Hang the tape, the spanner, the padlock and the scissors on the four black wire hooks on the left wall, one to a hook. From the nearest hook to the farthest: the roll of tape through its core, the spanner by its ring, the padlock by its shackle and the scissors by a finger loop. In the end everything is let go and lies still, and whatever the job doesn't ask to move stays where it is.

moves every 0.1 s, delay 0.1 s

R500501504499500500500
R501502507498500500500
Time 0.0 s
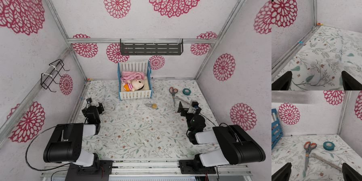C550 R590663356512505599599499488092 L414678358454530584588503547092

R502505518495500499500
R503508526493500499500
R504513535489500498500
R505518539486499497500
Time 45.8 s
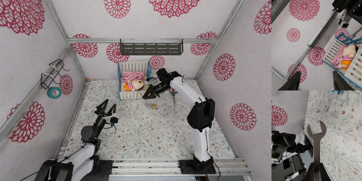C550 R510647357418553479549584522010 L462634339545465582557582503061

R460475490488499513490 L528494493507515511500
R461475490488499512490 L529494492508516511500
R466477492489499511490 L526493493508514510500
R469478492490498511490 L525495493507513510500
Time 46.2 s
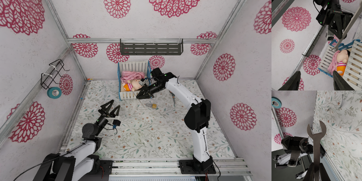C550 R501643355415545474543589513010 L468635338558468575548587499061

R473480494492498510490 L524495493507513509500
R476481495493498509490 L522495493506512508500
R480482496495498508490 L518498495504509506500
R482484496496497508490 L516497495503508505500
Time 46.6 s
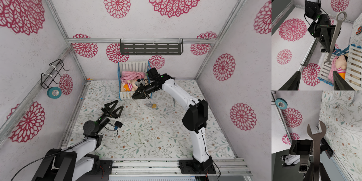C550 R493640352412538470539592504010 L475634337570471565539592499061

R484485497497497508490 L514498497502507504500
R485485496497497507490 L512499498501506504500
R485485496498497507490 L512501499501506504500
R486486496499497507490 L511501499500505503500
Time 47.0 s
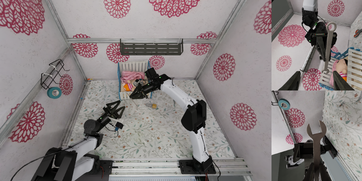C550 R490639352412535469537593500010 L478634336575472560535594500061

R487486496499497507490 L510501499500505503500
R487487496499497507490 L510500499500505503500
R490488496499497506490 L508500499500504502500
R492490496500497506490 L507500500499503501500
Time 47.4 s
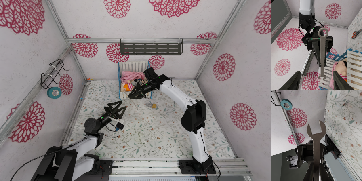C550 R487637352411533469535594498010 L480634336578474557532595500061

R494491496500497505490 L505500500
R494492496501497505490 L505499500
R495493496500497505490 L504499500
R495493496501497505490 L504498500
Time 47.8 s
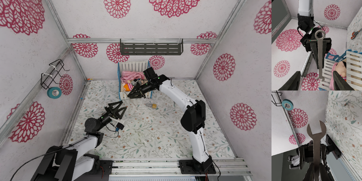C550 R487637352411532469534594497010 L480634336579474556531595500061

R496494496500497504490 L503498500
R497496497500498502490 L502498500
R498497498
hold
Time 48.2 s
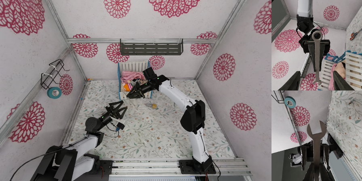C550 R486635350410529466531595498010 L481635336580475555531595498061

L500498500
L499498500
L499498500
hold
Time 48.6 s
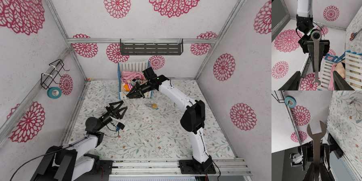C550 R485635350410528466531595498010 L482634336580475555531595498061

hold
hold
hold
hold
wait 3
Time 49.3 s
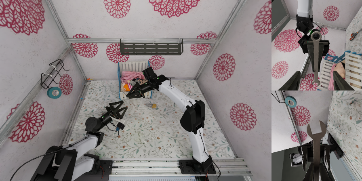C550 R485634351410528466530595499010 L482634336580475555531595498061

hold
hold
hold
hold
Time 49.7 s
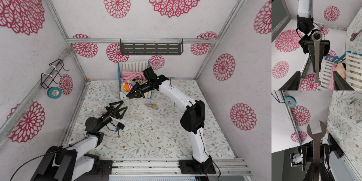C550 R485635350410528466531595498010 L482634336580475555531595498061

L501500501
L502500502
L504499504500501500500
L505499506500502500500
L505502506
L506504505498502501500
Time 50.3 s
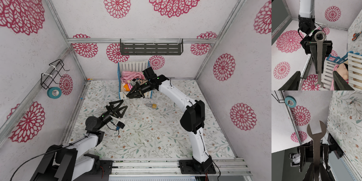C550 R485635350410528466531595498010 L482632337580474554532595500061

L508504504498503501500
L508503504498503501500
L508506506498503501500
L508506506497503502500
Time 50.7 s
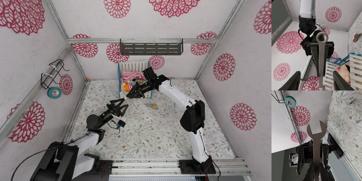C550 R485635350410528466531595498010 L483631338580473553532595500061

L508506505497503502500
L509505505498503501500
L510508506497503502500
L509510506496502502500
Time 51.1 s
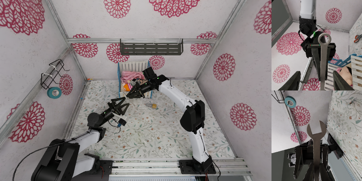C550 R485635351410528466531595498010 L485630340581473551532595500061

L508506505498501501500
L509507505497501502500
L508508506497500502500
L507507508497499502500
